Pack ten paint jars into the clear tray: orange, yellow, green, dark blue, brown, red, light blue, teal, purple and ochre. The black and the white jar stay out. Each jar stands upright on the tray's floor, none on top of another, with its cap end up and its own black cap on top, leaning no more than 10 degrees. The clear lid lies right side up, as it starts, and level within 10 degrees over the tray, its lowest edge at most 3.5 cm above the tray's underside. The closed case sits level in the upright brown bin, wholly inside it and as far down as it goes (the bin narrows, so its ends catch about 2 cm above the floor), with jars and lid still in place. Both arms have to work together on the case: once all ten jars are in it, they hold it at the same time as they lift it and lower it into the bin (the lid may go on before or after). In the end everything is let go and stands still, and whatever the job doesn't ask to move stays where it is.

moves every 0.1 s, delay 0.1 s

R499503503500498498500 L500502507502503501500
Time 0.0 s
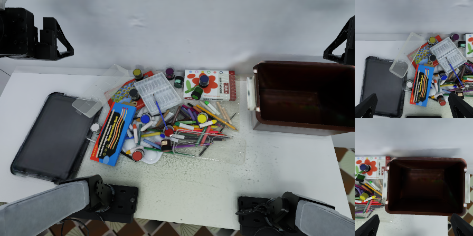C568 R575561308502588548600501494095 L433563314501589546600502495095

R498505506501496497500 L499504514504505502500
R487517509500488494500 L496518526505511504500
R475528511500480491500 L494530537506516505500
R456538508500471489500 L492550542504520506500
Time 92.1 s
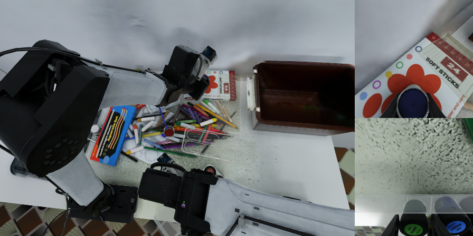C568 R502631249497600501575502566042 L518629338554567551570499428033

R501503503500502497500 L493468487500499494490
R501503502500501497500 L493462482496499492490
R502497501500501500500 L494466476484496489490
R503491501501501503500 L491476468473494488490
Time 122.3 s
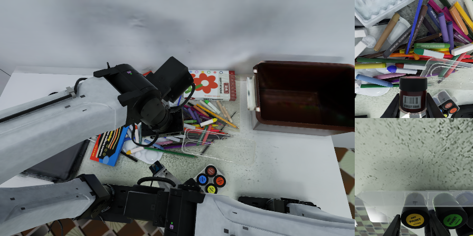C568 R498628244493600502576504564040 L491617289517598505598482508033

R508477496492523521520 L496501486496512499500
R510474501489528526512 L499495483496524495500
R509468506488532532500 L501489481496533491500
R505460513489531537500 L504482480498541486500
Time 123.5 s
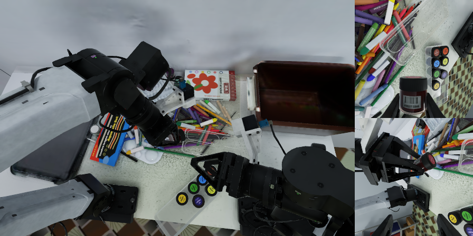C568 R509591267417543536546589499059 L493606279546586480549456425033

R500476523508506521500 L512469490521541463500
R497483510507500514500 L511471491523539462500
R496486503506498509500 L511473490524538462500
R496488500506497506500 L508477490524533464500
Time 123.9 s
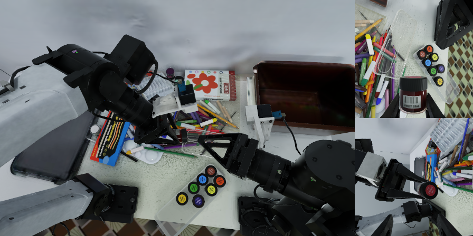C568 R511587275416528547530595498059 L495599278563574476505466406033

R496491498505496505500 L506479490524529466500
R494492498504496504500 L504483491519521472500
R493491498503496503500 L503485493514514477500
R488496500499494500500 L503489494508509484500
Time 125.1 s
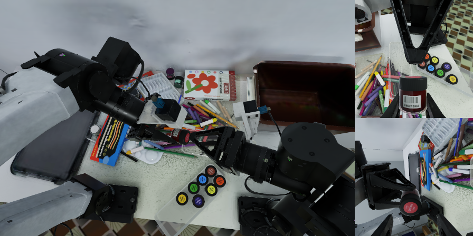C568 R507590276416537541536593490059 L496594277576559473468499405033

R495485499506497505500 L502494495497500494500
R495485499506497505500 L502494495497500495500
R495485499506497504500 L502495495497500495500
R495486499505497504500 L502495495497500495500
R495486499505497504500 L501495495497500495500
R495486499505497504500 L501495495497500495500
R495487499505497504500 L502495495497500495500
R495487499505497504500 L502495495497500495500
R495487499505497504500 L502495495497500495500
R495487499505497504500 L502495495497500495500
R495487499505497504500 L502495495497500495500
R496488499505497504500 L501495495497500495500
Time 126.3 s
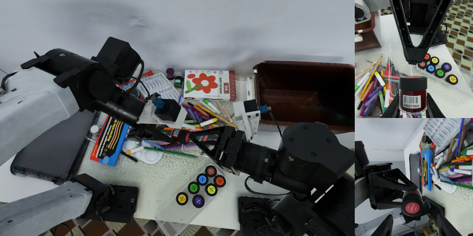C568 R507589276416536541535593490059 L496594277576559473468499405033

R496491498504497503500 L501495495498500495500
R498494498503498502500 L501496497499500496500
R499496499 L501496497499500497500
R499497499 L501497498
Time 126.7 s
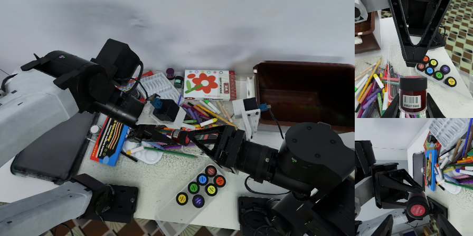C568 R506587277415533540533594493059 L496594277578556472468498405033

R499497498 L500497498
R499498499 L500497498
R499498499 L500498498
R500498499 L500498498
R500498499 L500498498
R500499499 L500497498
R498500499500499499500 L500498499
R497501500499498499500 L499500499500500500500
R493504500497497497500
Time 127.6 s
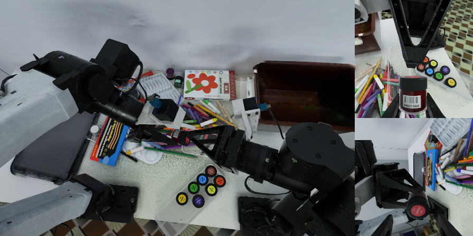C568 R505587276414532540533594494059 L496593276578556472468498405033

R490508501495497495500
R487508501494496495500
R487507503494496495500
R490507504495497495500
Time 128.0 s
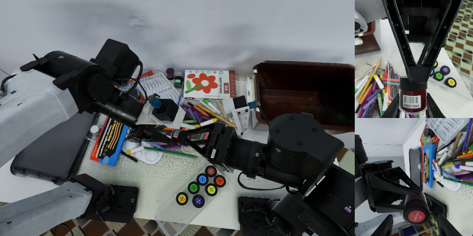C568 R502589277415539534538592489059 L496593276578556472468498405033

R492507502496498496500
R495505499498498498466
R498502498500499499466
R500500500500500500482
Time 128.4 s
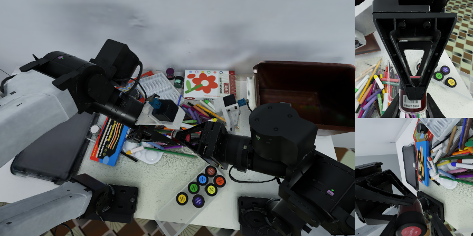C568 R499592278416544530542590485039 L496593276578556472468498405033

R502504500499500499493
R502504500499500499493
R501504499499500498493
R501504499 L500500500500500500518
R501504499 L500500500500500500518
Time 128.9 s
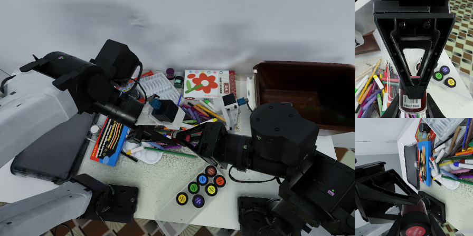C568 R499591278415544530541590486034 L496593276578556472468498405035

R502503500 L500500500500500500512
R502502500
R503504499 L496498501502498499500
R504505498 L491496502503495499500
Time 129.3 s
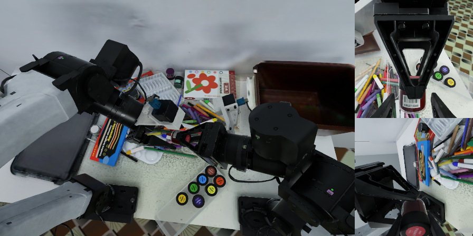C568 R499592278416544530542590485034 L496593276578556472468498405049

R510504497503502500490 L481489507509488497500
R515502495505503501490 L474484511514483497500
R513507491505501496490 L474488520512479503500
R509516490502499488490 L477496528507477509500
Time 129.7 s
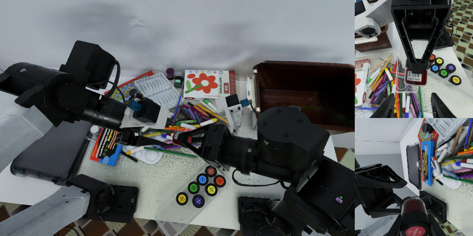C568 R501588276414539532538592490034 L489588279583555493484513402049

R501528480501492478490 L484514542497473519490
R495531470501485471490 L487525554491468525490
R494532461504478467490 L492530566490463527493
R497535458507475465490 L495530573492459527500
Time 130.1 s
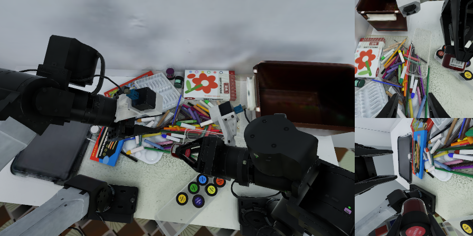C568 R497593267420556520557582499034 L485594288570571506506502400040

R505540455510473463490 L496529577497454525500
R511542454513471462490 L497524579503451522500
R517541457516469463490 L499520580508448518500
R522541460518467464490 L501518582513445514500
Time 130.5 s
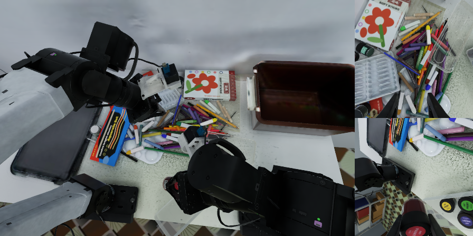C568 R493603249439580501576558529034 L485607305543588521543500410039

R525538465518468468490 L504514580518444509500
R525535468517469471490 L507510579523443505500
R519527478514477477490 L510507574527444500500
R514521486510483482490 L514505569530446496500
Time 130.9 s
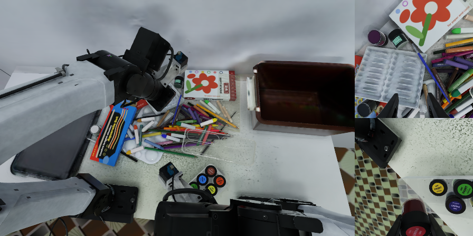C568 R496613235463593496572531562034 L487618321515589542577516438039

R509516498507492486490 L516505556529455494500
R507514503506496488490 L518506545527463494500
R508513505505498490490 L516503535521474495500
R509511505504499491490 L513501529516482497500
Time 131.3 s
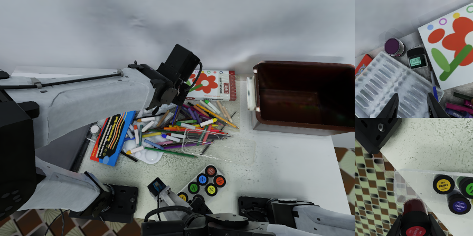C568 R495617233472596498570522568034 L491626330497581558592525469039

R511508505503499493490 L509497528513487498500
R510506505503500494490 L507496526511490498500
R511504505503500494490 L505496522509493499500
R511504505503500494490 L504496518508494499500
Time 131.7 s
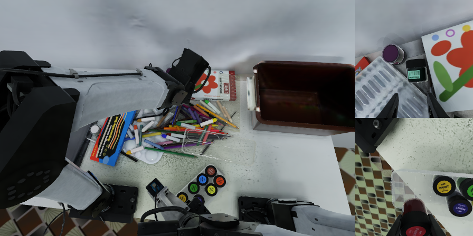C568 R495618233474596498570520569034 L492628333494579561594526476039

R511504505503500494490 L504494516507495500500
R511505505503500494490 L505493515508495499500
R512505505503500494490 L504492514508496500500
R512505505503500494490 L503493513507496500500
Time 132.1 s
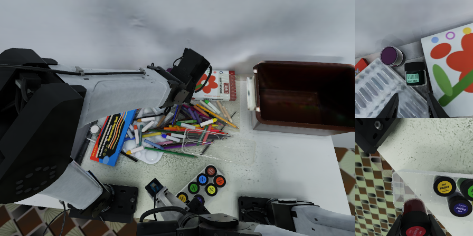C568 R495618233474596498570521569034 L493629334494579561594525477039

R512505505503500494490 L503493513507496500500
R512505505503500494490 L503493513507496500500
R512505505503500494490 L503493513507496500500
R512505505503500494490 L503493513507496500500
R512505505503500494490 L503493513507496500500
R510504504503500495490 L503494511506496500500
R508503503502500497490 L501495508505497500500
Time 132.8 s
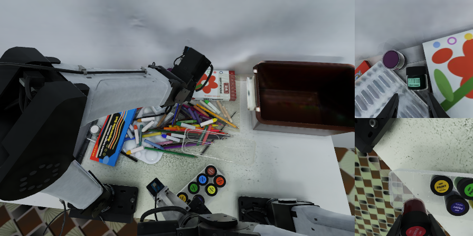C568 R496618234476597499570518569034 L493628336492577563594526480039

R505502502 L500497504503498500500
R503502501 L500499502
R503501501
R503501501
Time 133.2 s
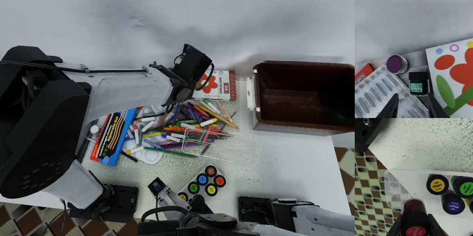C568 R497619234477597500571516569034 L493627338491575565595527482039

R503501500
R502501501
R502501500
R502501500
R502501501
R502501500
R502501500
R502501500
R502501500
R502501500
R501502500500499499490
R500504500500499498490
R500508500500499496490
R499512500500499494490
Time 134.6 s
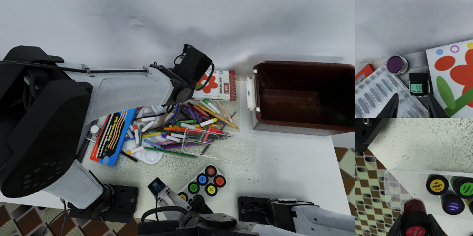C568 R497620234479598501571515569034 L493627338490575566595527483039

R498512500500500493490
R495510500500500494490
R494512500500500494490
R495515500500500492490 L500501500
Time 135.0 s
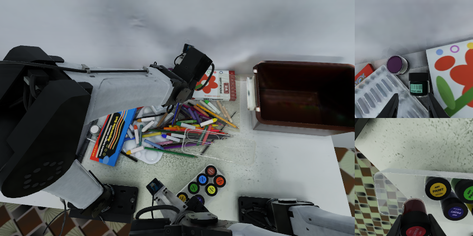C568 R497623234486599501571509570034 L493627338490575566595527483039

R499518500500500491490 L500504498499501501500
R502519501500500491490 L501506497
R511516503500501492490 L501509496498502502500
R518514506500503493490 L501511495497502503500
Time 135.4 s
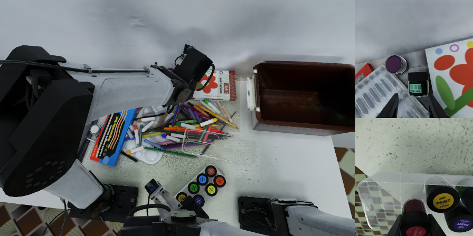C568 R497630234497600501572501570034 L494628338490575565595527482039

R523511508500504494490 L500510496497502503500
R530512510500505494490 L500508498498501502500
R524508509500505496490 L499506502
R522506508500504496490 L499505505
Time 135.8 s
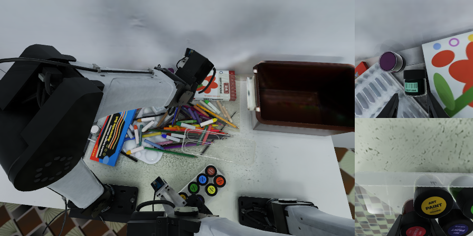C568 R501632236499600501573500568034 L494631337490576564594529481039

R519506505500503495514 L499506508499499501500
R517506504500502495507 L500506510
R516506503500502495500 L499506511499499501500
R512504503500502496500 L495507510498498502500
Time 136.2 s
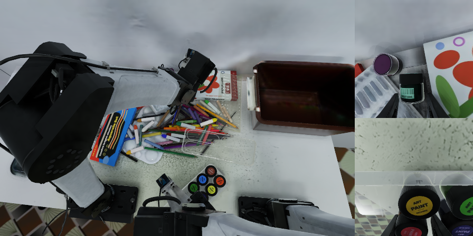C568 R503633237500600501575499567042 L495633339489576564594529481039

R511503503500501496500 L494507508
R511503502500501496500 L494506505
R512500502500501499500 L494504501
R513496502500501501500 L496503500
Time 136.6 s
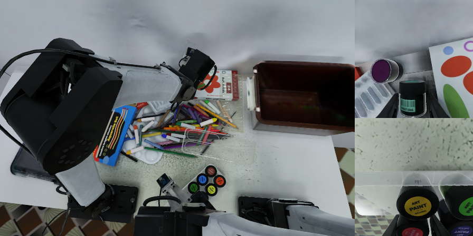C568 R503633237500600501575499567041 L494634341487576563594530483039

R511486501500501507500 L496502500
R508476501500501513500 L496502500
R506478501500501512500 L496502500
R506484501500501509500 L496502500
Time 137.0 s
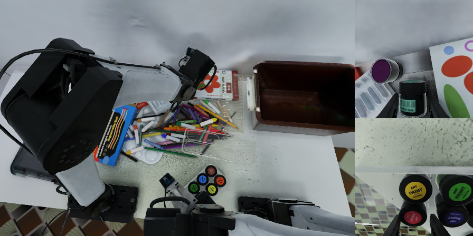C568 R504627237489599501574507567041 L494635341487577563594530483039

R507496501 L496502500
R509503501 L496502500
R508504501 L497502500
R508504501 L498502499
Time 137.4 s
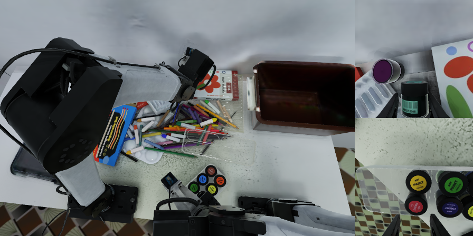C568 R503624237482598501574512567041 L493635341486577563594530483039

R507503501 L499502499
R508503501
R507503501
R507503501
R507503501
R507503501
R507503501
R506502501
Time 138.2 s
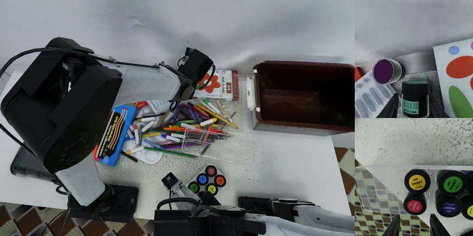C568 R504624237483599501574512567041 L493635341486577563594531483039

R503501501
hold
hold
hold
R501500500500500500520 L501500500500500500487
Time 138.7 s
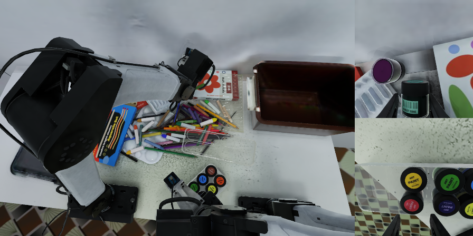C568 R505624237484599501574511566041 L493635341486577562594530483039

R501500500500500500519 L500500500500500500487
R501500500500500500511 L500500500500500500493
L500500500500500500494
L500499499500500500494
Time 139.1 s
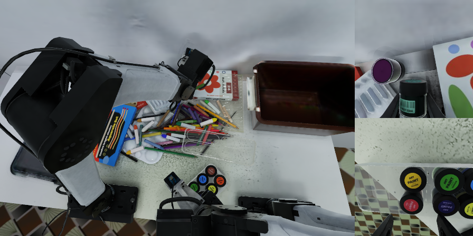C568 R505624237484599501574511566059 L493635341487577562594530483033

L500499499500500500504
L500491499502500499500
L500483499503500497500
L500473496504501495500
L501464494506502494500
R499500499 L509459487504510491500
R498500498498500501500 L517460482501517490500
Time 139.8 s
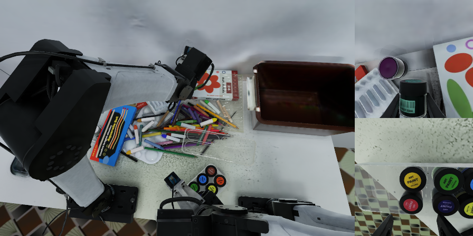C568 R505624237484599501574511566059 L493629340491576564594527481033

R495493502495504506500 L525465470497528488500
R491486506491508511500 L530469462494536487500
R486471519488515523500 L531467452495543485500
R483459529488520531500 L534462447498548483500
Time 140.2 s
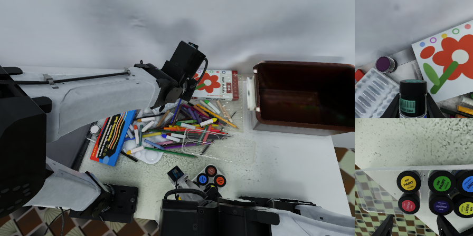C568 R505621242476597499579521557059 L499620330518579558588514454033

R487449539491522538500 L531459442502550482500
R490443542495522541500 L531456439506551480500
R498442542502519541500 L528457435510552479500
R503440541507517541500 L526456432513552477500
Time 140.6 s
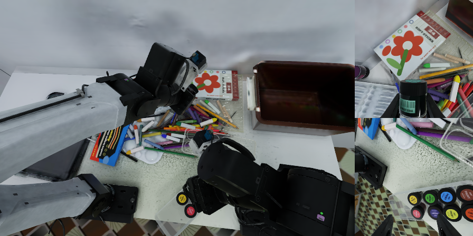C568 R507605259441580510579554529059 L506610312554573542560502420033

R511441537514516537500 L521456429517552475500
R517441534518515535500 L517455426520552473500
R517449525520512527500 L510458427523549473500
R516457519519510520500 L505461428524546472500
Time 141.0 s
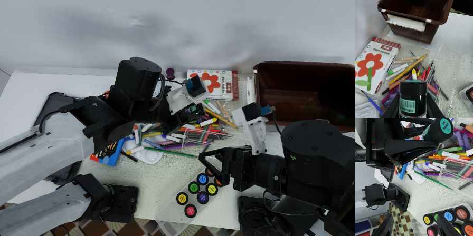C568 R517589272425552542563575519059 L509601292582555518519506402033

R504470510513502512500 L501468442521536476500
R496479505508498507500 L499474454518528480500
R487489504501493503500 L500479471513518486500
R482494504497491500500 L501484482509512490500
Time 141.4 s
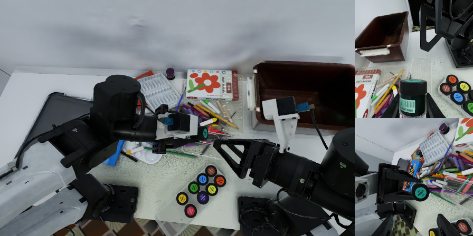C568 R520585274425544550559578521059 L508596279592540502495518402033

R482496505496491500500 L502487490506508493500
R483490503499492501500 L501490493504505494500
R487482502504493504500 L501491494504504495500
R488478502506494505500 L501492494503504495500
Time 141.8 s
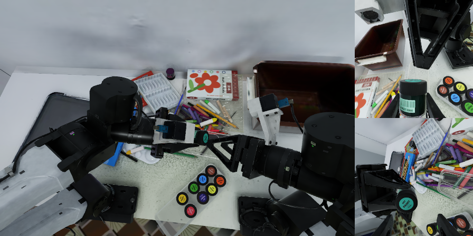C568 R517590275426552542562577514059 L508595277593536499490522403033

R490478503507495505500 L501492494503504495500
R490479503507496505500 L501492494503503495500
R490479502506496505500 L501492495503503496500
R491479503506496505500 L501493495503503496500
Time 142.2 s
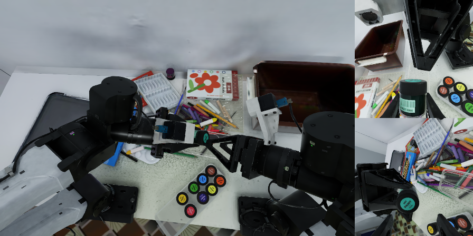C568 R517590275425552541562577515059 L508594277593536499490523403033

R492480503506496504500 L501492495503503496500
R492479504506497504500 L501493495503503496500
R492480503506496504500 L501492495503503496500
R492481504506497504500 L501492495503503496500
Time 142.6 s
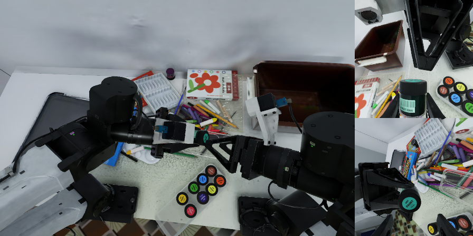C568 R516589275425552541562577516059 L508594277593536499490523403033

R492482503506497504500 L501492495503503496500
R492482503506497504500 L501492495503503496500
R493482504505497504500 L501493495503503496500
R493482504506497504500 L501493495502503496500
R493482504506497504500 L500495496502502497500
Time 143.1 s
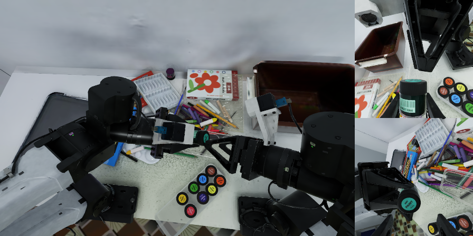C568 R516589274424552540562577516059 L508593276594534498489525404033

R492482503506497504500 L500497496501502498500
R493482504506497504500 L500498497
R493482504506497504500 L500498497
R493482504505497504500 L500499497
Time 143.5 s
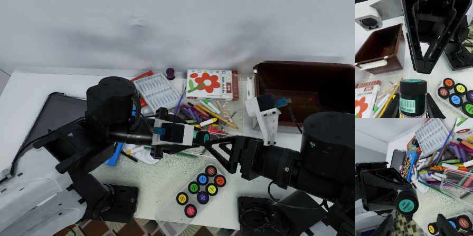C568 R516589274424552540562577516059 L508593276594533498489525404033

R493482504506497504500 L500499498
R493482504506497504500 L500499498
R492482503506497504500 L500499498
R492481503506497504500 L500499498
R493481504506497504500 L500499498
R493482504506497504500 L500499498
R493482504506497504500
R493482504506497504500
R493482504506497504500
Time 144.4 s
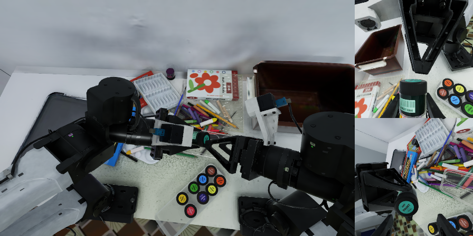C568 R516589274424552540562577516059 L508593276594533497488525404033

R493482504506497504500
R493482504506497504500
R493482504506497504500
R493483503505497504500
R494487502504497503500
R496493500502498502500
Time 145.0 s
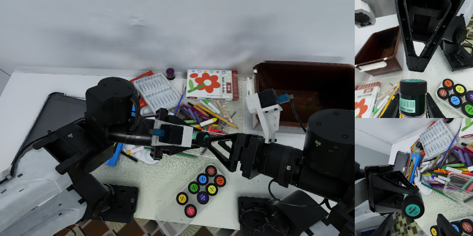C568 R515586275423548541560578520059 L508592275594533497488526404033

R498497499
R498498499
R498498499
R497498500500498500500
R496498500499498500500 L500501499
R492503502495496497500
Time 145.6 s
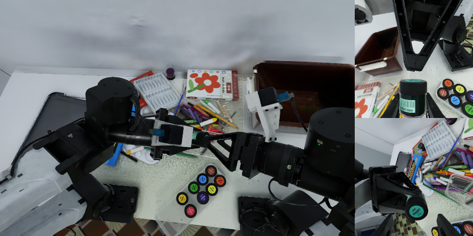C568 R515585276422548541559578521059 L508592275594533497488526404033

R487507502492495495500
R485511502491494494500
R487514500491494494500
R493510500495497496467
